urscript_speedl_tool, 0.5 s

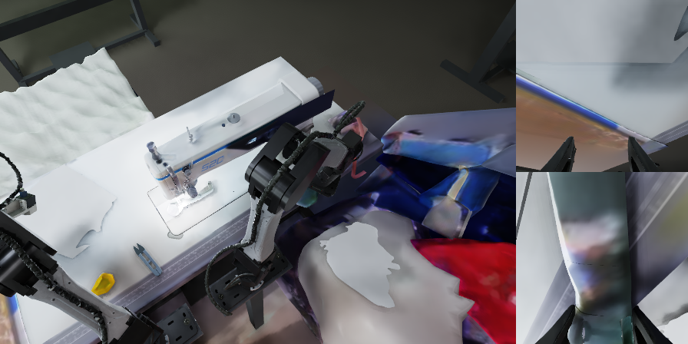R 141 855 494, -16 96 23, 90 23 -37, 52. L -618 762 275, -4 98 -18, 95 -2 -30, 50. Camera 862, -2 84 54, 100 2 0

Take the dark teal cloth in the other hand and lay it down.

speedl(in_tool([0.007, -0.025, -0.090, -0.02, 0.02, 0.03]), a=5) # right
rq_move(127) # right
speedl(in_tool([0.079, -0.043, 0.010, 0.38, 0.37, -0.30]), a=5) # left
rq_move(77) # left
